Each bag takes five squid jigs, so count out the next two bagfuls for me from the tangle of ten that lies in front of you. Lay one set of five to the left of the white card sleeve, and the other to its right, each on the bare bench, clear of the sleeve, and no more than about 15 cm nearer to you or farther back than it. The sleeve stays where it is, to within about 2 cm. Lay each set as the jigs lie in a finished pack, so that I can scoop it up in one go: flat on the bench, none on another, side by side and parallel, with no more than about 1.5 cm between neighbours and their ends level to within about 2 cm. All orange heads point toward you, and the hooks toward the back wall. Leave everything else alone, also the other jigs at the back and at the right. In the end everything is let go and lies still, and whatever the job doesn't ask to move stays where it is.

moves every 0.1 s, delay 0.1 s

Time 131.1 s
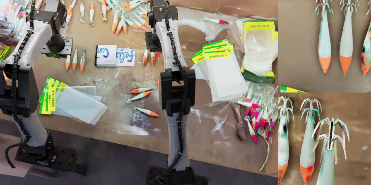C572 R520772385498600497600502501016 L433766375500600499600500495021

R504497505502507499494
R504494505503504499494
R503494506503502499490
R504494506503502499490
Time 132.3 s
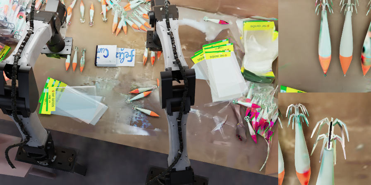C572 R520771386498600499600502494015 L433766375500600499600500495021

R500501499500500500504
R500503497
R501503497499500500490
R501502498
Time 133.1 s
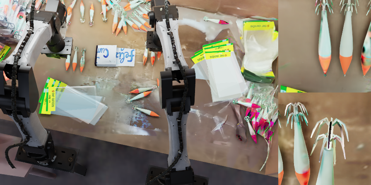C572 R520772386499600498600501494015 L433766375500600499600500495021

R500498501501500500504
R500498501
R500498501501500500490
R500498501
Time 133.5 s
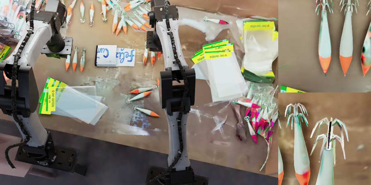C572 R520772386499600499600501494015 L433766375500600499600500495021

R500498500500500500504
R504508499500496500500
R507517499500493500490
R507524498500493500490
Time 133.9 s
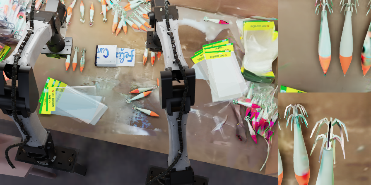C572 R521775385499600497600501496015 L433766375500600499600500495021

R505521502502494500504
R501513506504495501500
R499507508505496501490
R499503507504497501490
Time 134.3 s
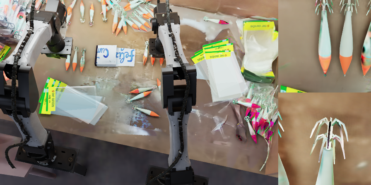C572 R523783384499600496600501499015 L433766375500600499600500495021

R499501506503498501504
R498501504503498500500
R496502502502498500500
R497502501501498500490
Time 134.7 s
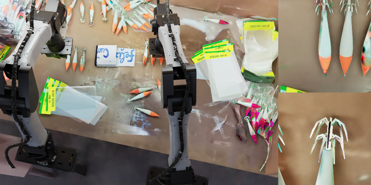C572 R523784386499600498600501499015 L433766375500600499600500495021

R497500501
R497500501501498500504
R498500500
R497500500
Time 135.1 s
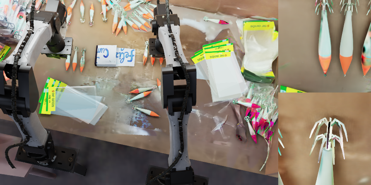C572 R523784386499600499600501499015 L433766375500600499600500495021

R497499499500498501490
R497499499
R498500499500498501504
R498499499
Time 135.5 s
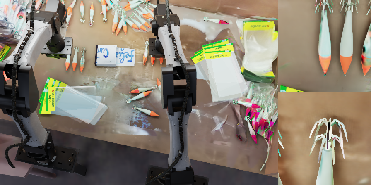C572 R523784386499600499600501500015 L433766375500600499600500495021

R498499499
R498499499500499500490
R498499499
R498499499500500500504
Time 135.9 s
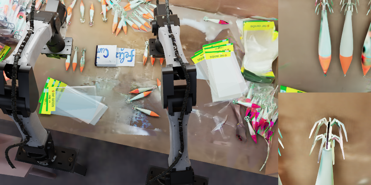C572 R523784386499600499600501501015 L433766375500600499600500495021

hold
hold
R499499500500501501490
hold
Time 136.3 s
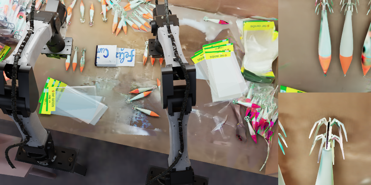C572 R522784386499600499600501502015 L433766375500600499600500495021

R500499500500501500504
hold
hold
R498500501500500500490
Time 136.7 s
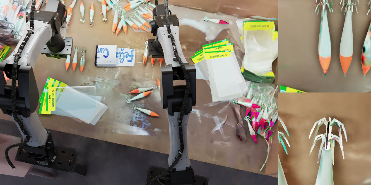C572 R522784386499600499600501502015 L433766375500600499600500495021

R496500501
R496500501500501500504
R497500501
hold
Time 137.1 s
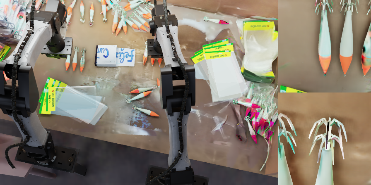C572 R521784386499600499600501502015 L433766375500600499600500495021

R501500502500501500490
hold
R501500502500501500504
hold
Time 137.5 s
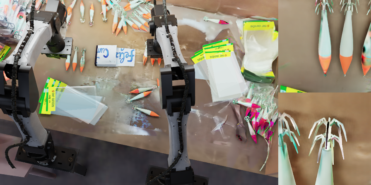C572 R521784386499600499600501502015 L433766375500600499600500495021

hold
R501501501500500500490
R501502500
R501503500499500500504
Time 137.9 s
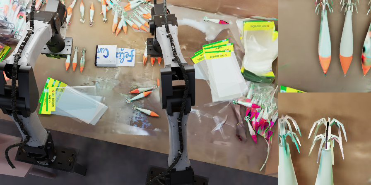C572 R521783386499600500600501501015 L433766375500600499600500495021

R501503500
R501503500
R501505499499500500490
R501505498
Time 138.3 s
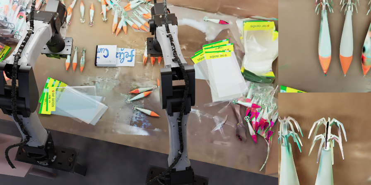C572 R521783386499600500600501501015 L433766375500600499600500495021

R501505498499500500504
R501505498
R500505498
R500505498499500499490
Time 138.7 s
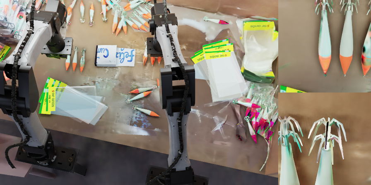C572 R521783386499600500600501501015 L433766375500600499600500495021

R500505498
R501504499499500500504
R501503499
hold
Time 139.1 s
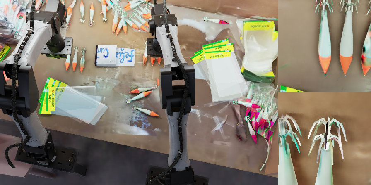C572 R521784386499600499600501501015 L433766375500600499600500495021

R500500501500500500490
hold
R500499501501500500504
R500499501501500500514
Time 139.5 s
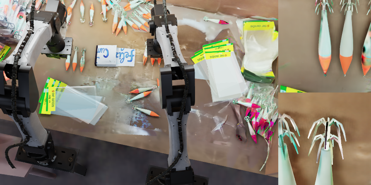C572 R521784386499600499600501501015 L433766375500600499600500495021

R500499501501500500506
R500490501 L510499497500510500524
R500482500 L520498495500520500524
R502461499 L539497490500539500513
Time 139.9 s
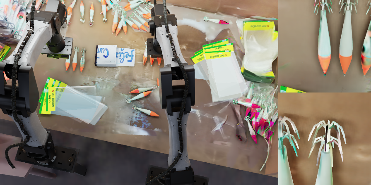C572 R521784386499600499600501501021 L434766375500600499599500489044

R505441498 L553495486501554500500
R527437485 L560493483501564500500
R548443469 L561492483501569500500
R569454454497500499500 L560490484501571500500
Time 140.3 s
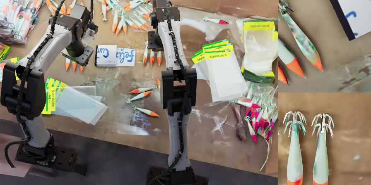C572 R526771385499600499600501501021 L454766369500600498577499436044

R577459454 L560489486501572500500
R576465456502496500500 L561489487501572500500
R572470459503494500500 L560490486500572501500
R570473463503493499500 L560490485500573501500
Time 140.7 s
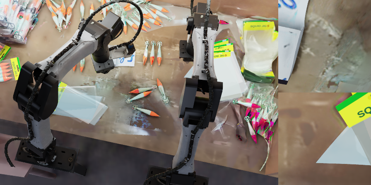C572 R554763369498600496600502494021 L475764364500600500514500401044

R568474465504492499500 L559490484500573501500
R554476471504492499500 L558490482500573501500
R541478474503492499500 L558490482500574501500
R519482484502492499500 L557490482499573502500
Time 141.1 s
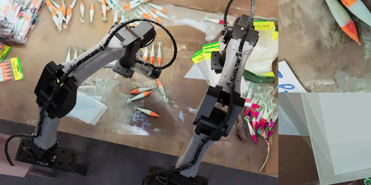C572 R576759360498600498600502495021 L497762360501600501444501417044

R504484491501493499500 L555491482499573502500
R496485495501494499500 L542492483499562503500
R495485496502496499500 L529494484498551504500
R496485497502497499500 L510495488498533504500
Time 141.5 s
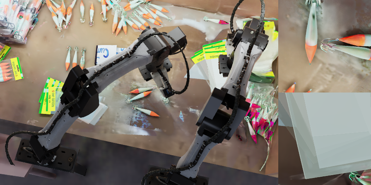C572 R578759358497600497600503498021 L516761355502600502405503468044

R496485497502497499500 L499495492498519504500
R496487497 L491496495498509504500
R497491498 L493496497498505503500
R498496499 L496496498499503502500
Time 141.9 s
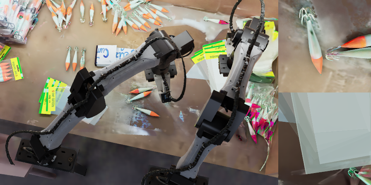C572 R577755358498600499600502501021 L517761354500600501402500483044

L497496499
L497498499
L497500499
R500502501
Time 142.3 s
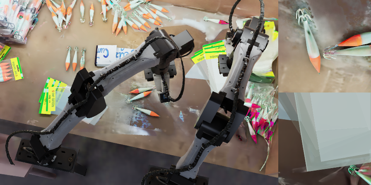C572 R577754357498600499600502501021 L516760354499600500401499485044

hold
hold
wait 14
L505506500500490499490
L510513500500480499490
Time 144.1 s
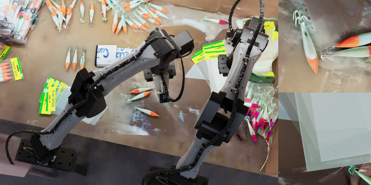C572 R577754357498600499600502501021 L516760353499600500401499483040

L516535500500467499494
L520554500500457499500
L517559499500466499500
L517552501502477497500
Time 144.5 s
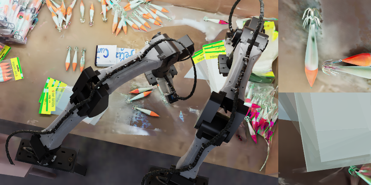C572 R577755357498600499600502501021 L517774354495600497413494452035

L517533501503488495500
L517520502504494494500
L515512502503498495500
L512510500502499496500
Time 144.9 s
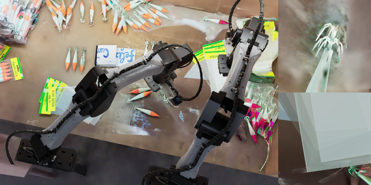C572 R577755358498600499600502501021 L518783354495600498418495443035

L511512500502500496500
L510514501502499496500
L510514501501500497500
L510514501
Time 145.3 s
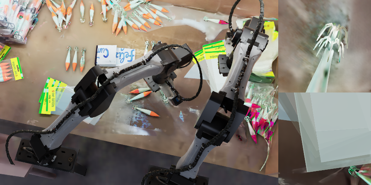C572 R577755358498600499600502501021 L518783354496600499418496443035

L510514501
L511514500
L511513500
L511513500
L510514501
L510513500
L510503501
L510493501
L510494501
L510495500501500497500
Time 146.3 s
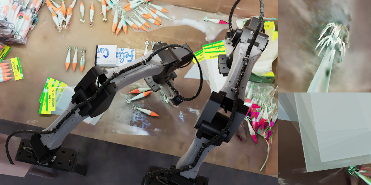C572 R577755358498600499600502501021 L519782355497600499418497443035

L507496498
L507497498
L507497498
L507497498
L506497499
L505497499
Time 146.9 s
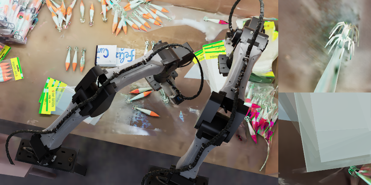C572 R577755358498600499600502501021 L519782355498600500418498442035

L503499498
L502500498
L502500498
L501500499
hold
L501506500
L500511500
L500513500
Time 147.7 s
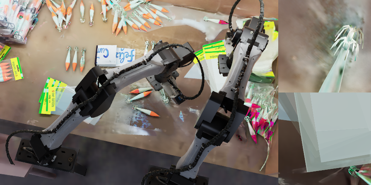C572 R577755358498600499600502501021 L521782355500600500418500442035

L498515499
L498514498
L497515498
L496514498
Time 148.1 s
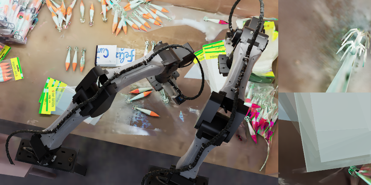C572 R577755358498600499600502501021 L521783355500600500418501442035

L496514498
L496514498
L496514498
L496514498
L496514497
L496514498
L496514497
L496507498
L496500498
L494496503499507502494
L494493508500513502494
L492495514500521502490
L489499518499526502492
L486502516499520503500
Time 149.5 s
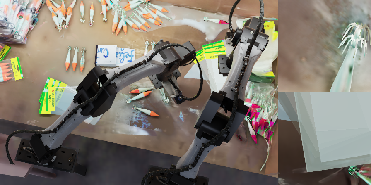C572 R577755358498600499600502501021 L522781357502600501410502456023

L486503511499513503500
L489501505499507503500
L492500501499505502500
L493500501499503502500
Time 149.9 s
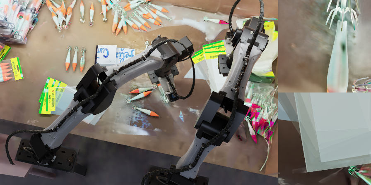C572 R577755358498600499600502501021 L521782360501600501407501464022

L493500501
L493500501
L494500502
L495500502
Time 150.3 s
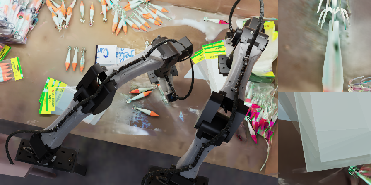C572 R577755358498600499600502501021 L520782360500600500406500467022

L497500501
hold
hold
hold
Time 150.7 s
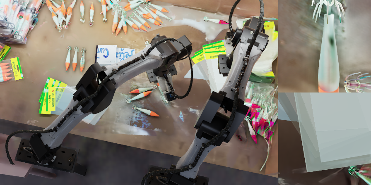C572 R577755358498600499600502501021 L519782360499600500406499466022

L499506499
L499512499
L502513498
L508509498
L510505497502500497500
